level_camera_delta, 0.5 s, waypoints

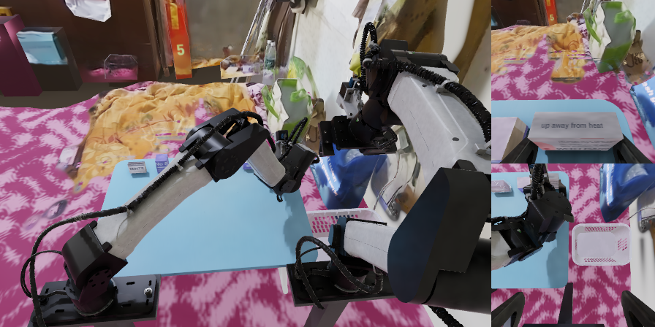R 221 381 473, -5 90 44, 99 0 10, 93. L 117 617 715, -12 37 92, 99 3 12, 69. Camera 649, 3 67 74, 100 -4 0

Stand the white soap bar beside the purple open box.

R499500500500500499499 L503498499502501499493
